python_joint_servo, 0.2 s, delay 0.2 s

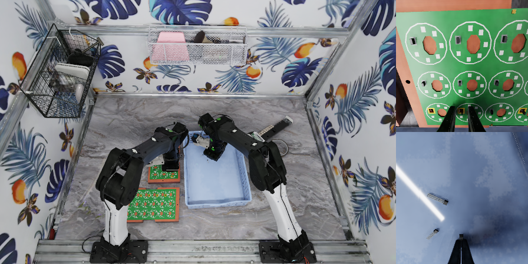R joints 33 138 115 -67 1 -25, 389 -52 16, -1 -1 -100, 84 -54 -1, 2. L joints -28 115 81 -57 0 -119, 325 134 35, -1 1 -100, 100 1 -1, 16. Camera -110 43 981, 55 -2 -84, 0 -100 2
right.servo_j([0.576, 2.403, 2.005, -1.177, 0.013, -0.429])
right.gripper.move(0.002)
left.servo_j([-0.488, 2.002, 1.422, -0.989, -0.004, -2.069])
left.gripper.move(0.016)

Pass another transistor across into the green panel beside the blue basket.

right.servo_j([0.560, 2.256, 1.851, -1.047, -0.026, -0.499])
right.gripper.move(0.000)
left.servo_j([-0.466, 1.951, 1.446, -1.039, 0.051, -1.898])
